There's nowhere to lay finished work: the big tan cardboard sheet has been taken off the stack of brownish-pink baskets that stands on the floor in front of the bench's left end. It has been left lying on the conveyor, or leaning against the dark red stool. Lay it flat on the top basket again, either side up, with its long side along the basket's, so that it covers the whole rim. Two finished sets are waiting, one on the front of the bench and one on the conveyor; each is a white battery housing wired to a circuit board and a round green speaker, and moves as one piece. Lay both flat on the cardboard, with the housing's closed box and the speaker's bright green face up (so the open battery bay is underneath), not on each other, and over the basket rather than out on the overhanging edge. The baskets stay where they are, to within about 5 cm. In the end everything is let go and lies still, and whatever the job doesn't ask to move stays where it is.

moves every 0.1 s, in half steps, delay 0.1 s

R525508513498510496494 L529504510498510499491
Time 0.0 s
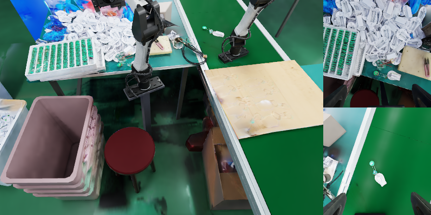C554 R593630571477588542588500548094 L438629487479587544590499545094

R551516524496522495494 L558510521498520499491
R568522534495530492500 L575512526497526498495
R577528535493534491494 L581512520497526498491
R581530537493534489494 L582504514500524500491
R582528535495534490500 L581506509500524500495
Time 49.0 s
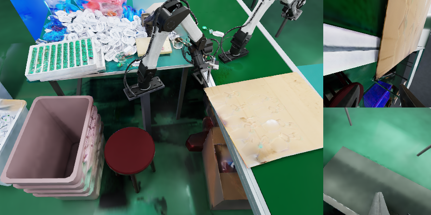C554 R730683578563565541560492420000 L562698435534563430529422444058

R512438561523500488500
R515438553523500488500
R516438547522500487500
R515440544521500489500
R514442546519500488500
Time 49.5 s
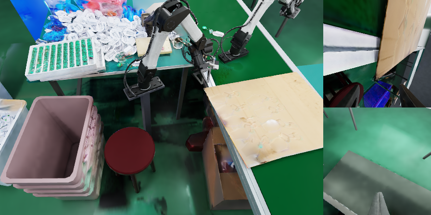C554 R729682584563563546561496421000 L562698435534563430529422444058

R513442548519500488500
R514442543519500488500
R515440537517502487500
R518440532516502489500
R518442529516502489500
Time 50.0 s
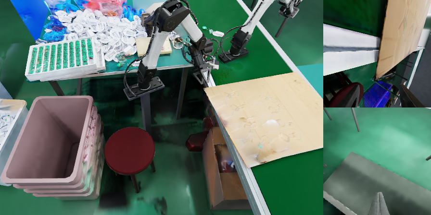C554 R729682587562562548562498422000 L562698435534563430529422444058

R518442529514502488500
R517444526513502489500
R514450523512502488500
R511466513509502493500
R505484503
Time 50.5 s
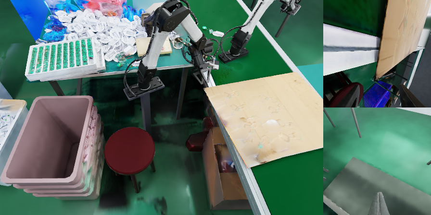C554 R731677591565556552562500422000 L562698435534563430529422444058

R503492499
R501494498
R501496498
R499496497
R499496497
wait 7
L507510488
L513520478
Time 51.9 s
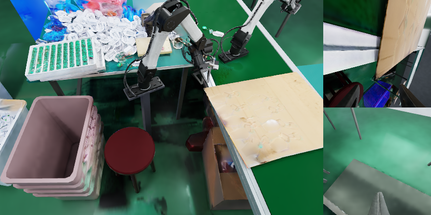C554 R731676591565555552562501421000 L562698435534563430529422444058

L518528469501498498495
L518538469500496500495
L515544467499494502500
L517546471499494502500
L513538482499494502500
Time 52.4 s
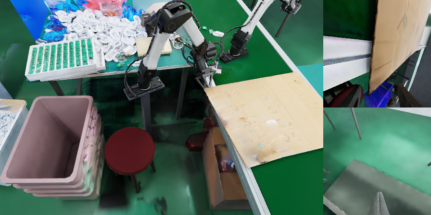C554 R731676591565555552562501421000 L565701428533563429527422443054

L509528493499494502495
L502520501499492502495
L499518502499494502500
L496518500
L496516500
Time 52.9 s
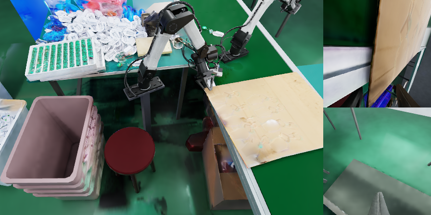C554 R731676591565555552562501421000 L567703427533563430527422444049

L496516500
L497510501499498502479
L499506502500498500479
L499500502500500500489
hold
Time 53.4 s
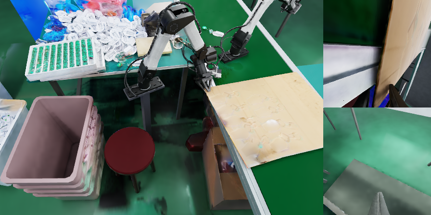C554 R731675591565555552562501421000 L566705426534563430529422444029

hold
hold
L500498500500500500486
L502498501501500498486
L502500501502500501492
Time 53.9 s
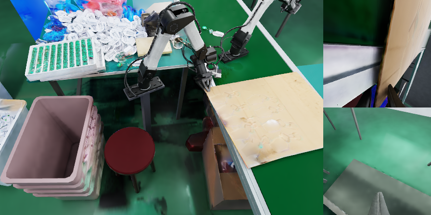C554 R731675591565555552562501421000 L566705426534562429528421445023

L496504502502500504493
L496504502504498505493
L498504503504498505493
L498504503
L497502505
L493500500
L487498495
L478496489
L471496483
L458496473502496504490
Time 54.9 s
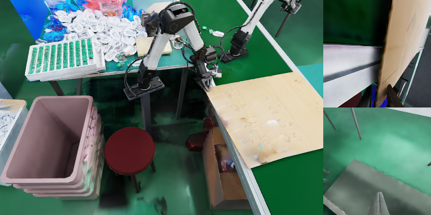C554 R731675591565555552562501421000 L566704426535561429527421445022

L449498465502496504490
L443500459502494504504
L443504459502494504500
L443508459502492504500
L445508460502492504500
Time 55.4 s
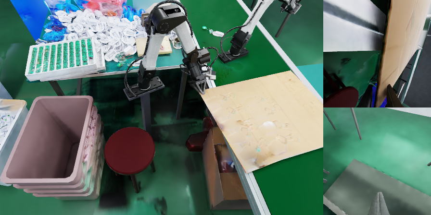C554 R731675591565555552562501421000 L557703419538560429528420447021

L446506461504492505500
L448506462504492505500
L447506464502490504500
L445508463502490504500
L447508464502488504500
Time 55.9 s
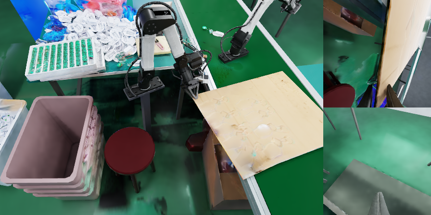C554 R731675591565555552562501421000 L547703411540560431530420448021

L451508466502488504500
L466508479502490504500
L482510491502492504500
L493510500502494504500
L493510503502496504518
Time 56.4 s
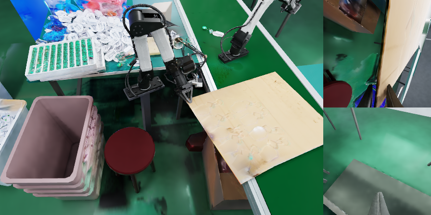C554 R731675591565555552562501421000 L540703405542560432532420449020

L493510503502496504518
L494506499499498502511
L499498495
L504492493497504493500
L508490495498504492500
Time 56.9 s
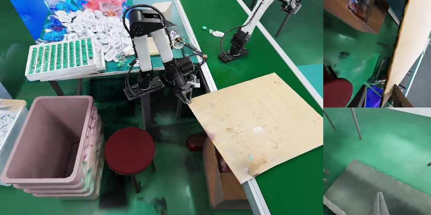C554 R731675591565555552562501421000 L538706406542564436539423449037

L508490495498504492517
L508490495498504492517
L506492494497504493509
L503492495499504495500
L500494496
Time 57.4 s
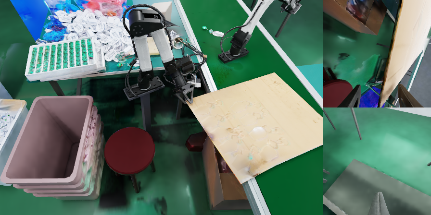C554 R731675591565555552562501421000 L539705406543563435537423449054

L499496497
L512496500488508493500
L523496504478512487500
L531496507473516484500
L545484511473514475500
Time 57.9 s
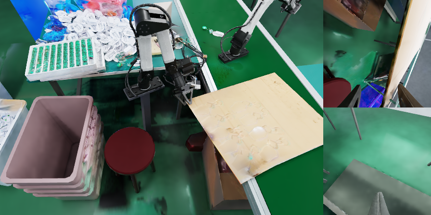C554 R731675591565555552562501421000 L538707405540559429536419453054

L546474509478514471500
L534476506484510476500
L528480508486510480500
L526484506484508484500
L529488510483508485500
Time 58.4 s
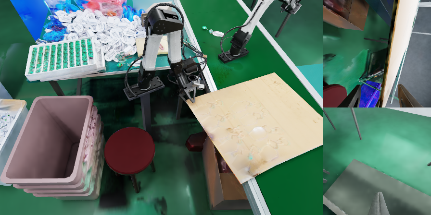C554 R731675591565555552562501421000 L543705406540545420524411462054

L526490511482508487500
L520490510486506489500
L510492506490504494500
L501494503494502499500
L502496504
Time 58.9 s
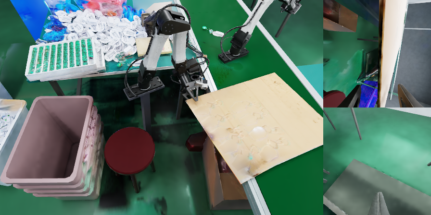C554 R731675591565555552562501421000 L547704407540536415515407468054

L501498505495498504500
L501498505495498504500
L501500505497498505500
hold
hold
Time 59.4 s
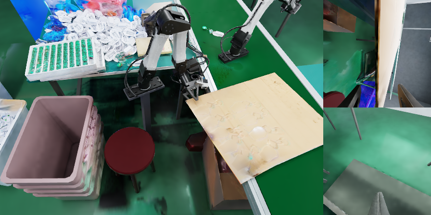C554 R731675591565555552562501421000 L548704407540534415515406469054

hold
hold
hold
hold
hold
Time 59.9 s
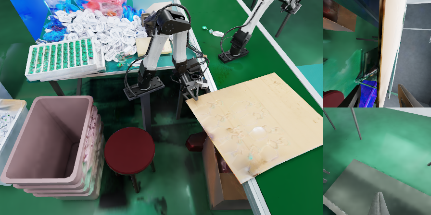C554 R731675591565555552562501421000 L547704408539535415516406469054

L507498492495502497500
L512498484491502495500
L517496475487504495495
L522490471486504489495
L514488476489504491478
L509488485492502493481
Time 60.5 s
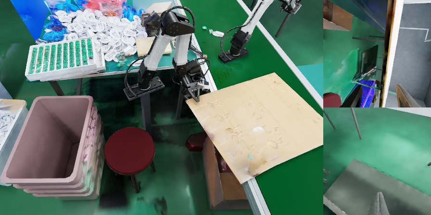C554 R731675591565555552562501421000 L549705405539529413515404475045

L502490492496502495490
L496494491
L495496490
L496498491
L493498491500500500470
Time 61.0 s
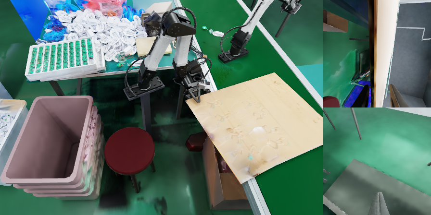C554 R731675591565555552562501421000 L551703405539526412512404477031

L494500494500500500470
L497500498499500502488
L498520503509496508491
L498526503512494507492
L500524504512494507492
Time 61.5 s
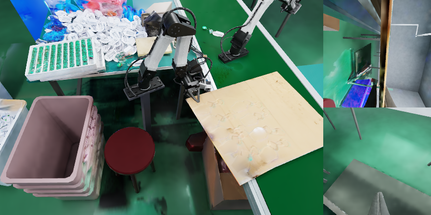C554 R731675591565555552562501421000 L550700403537519409508402483009

L500524504512494507492
L501524505513494505492
L501524505513494505492
L501498505507494504492
L503474507502494501492
L504446505497494498492
L508424507490494497493
L511404509486496496493
L513388510483498494494
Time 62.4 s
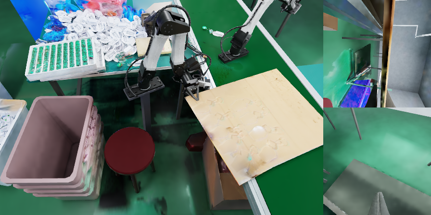C554 R731675591565555552562501421000 L548694403538519410508402483006

L512372512481498493500
L507360511478500494500
L505346510475502492500
L499332509470508487500
L494362506475512480498
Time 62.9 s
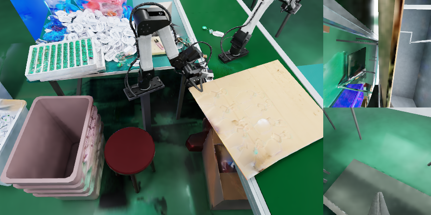C554 R731675591565555552562501421000 L551677404545516412514402489003

L491390504482518475498
L487414499490522471498
L483422497494524466498
L483424497494524466498
L483424497496524465498
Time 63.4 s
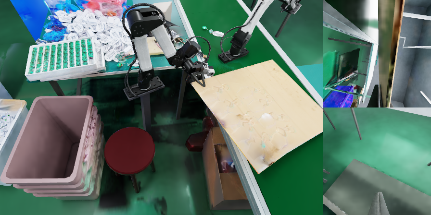C554 R731675591565555552562501421000 L552671405548513413519402497003

L483430497496524465498
L484436492498524464498
L483444490500524465498
L482456487500524469498
L483468490500520477498
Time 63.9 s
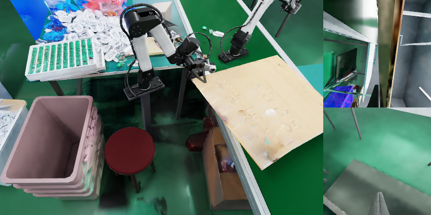C554 R731675591565555552562501421000 L552665406546507412512401498003

L484482492499514486498
L487494495500510493498
L492500498
L497504498
L500506500
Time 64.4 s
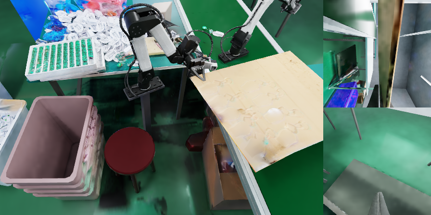C554 R731675591565555552562501421000 L550661404539503408503400498003

L502506501
L502506501
L502506501
L502506501
L502506501
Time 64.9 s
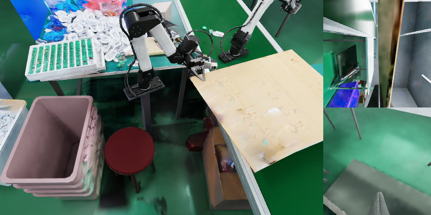C554 R731675591565555552562501421000 L550661404539503408502400497003

L502504501
L503504502
L503502502
L503502502
hold
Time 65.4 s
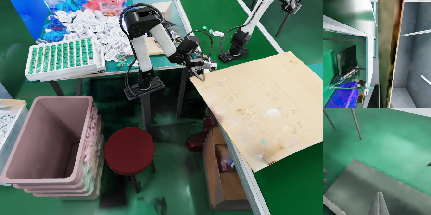C554 R731675591565555552562501421000 L550662404539503408503400498003

hold
hold
L528496491509490489498
L552492482519482476498
L573482476526476464498
L581474469528474456498
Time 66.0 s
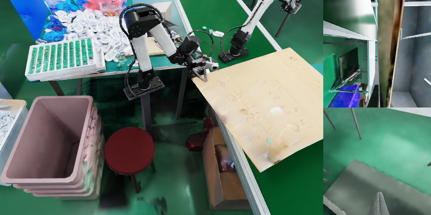C554 R731675591565555552562501421000 L553662403544506410501400494003

L585468471528470449498
L586464472527468446498
L584456473526466445498
L581444474525464443498
L574434477523464439498
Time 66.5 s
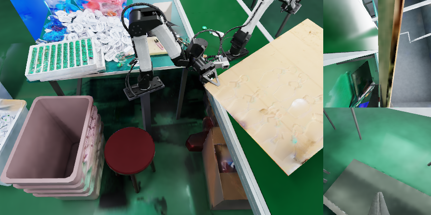C554 R731675591565555552562501421000 L566659396556509418481405476003

L569430478524464437498
L558428486522464436498
L548424489522462436498
L536420498522462436498
L528416503522464436498
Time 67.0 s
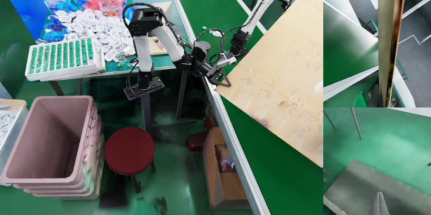C554 R731675591565555552562501421000 L575653390570504429461419457003

L518414513524464437498
L507408520525464435498
L496404530526464437498
L485400537527466435498
L474408547530466439498
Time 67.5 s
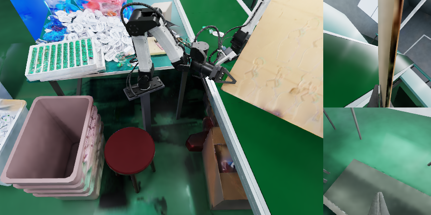C554 R731675591565555552562501421000 L578646392581497442451441435003

L467426555530466446498
L464442565530464453498
L465450574533462457498
L465456586533462461498
L463458590533462464498
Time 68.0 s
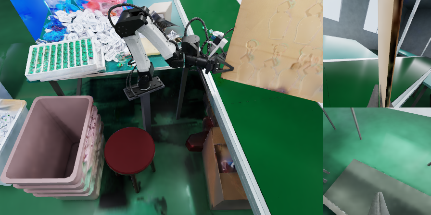C554 R731675591565555552562501421000 L574636401587485454451473417003

L460468590534464471498
L459480588532464477498
L469496560523474488498
L468506558522478494498
L466514561522478499498
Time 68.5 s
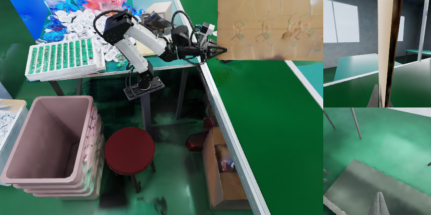C554 R731675591565555552562501421000 L568627419592475471470502405003

L468518558516480500498
L463514555516480500498
L458516554520482502498
L460518551517484503498
L456518553517482503498
